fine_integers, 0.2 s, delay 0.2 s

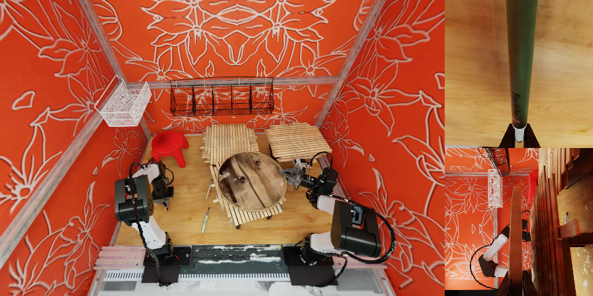R 297 -213 208, 43 90 0, 0 0 -100, 9. L 226 345 37, -25 -6 -97, 18 -98 1, 9. Camera -159 35 909, 66 2 -75, 0 -100 -3
29675,-21279,20783,-15413,3532,-3485,929,22638,34481,3720,30703,2772,-3957,928

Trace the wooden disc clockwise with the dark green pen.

29667,-21277,20769,-15413,3547,-3470,0,22329,34464,3914,30700,2785,-4113,0
